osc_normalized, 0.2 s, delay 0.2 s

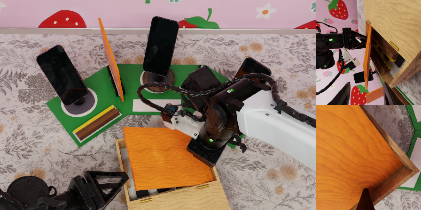R 305 -90 83, 8 13 -99, 85 -53 0, 0. L 206 87 153, 54 -76 -35, -8 37 -93, 51. Camera 6 7 759, 53 0 -85, 0 -100 0

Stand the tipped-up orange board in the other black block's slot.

[0.000, 0.000, 0.000, 0.000, 0.000, 0.000, 1.00, 0.033, -0.055, 0.005, 0.053, 0.012, 0.000, -0.04]
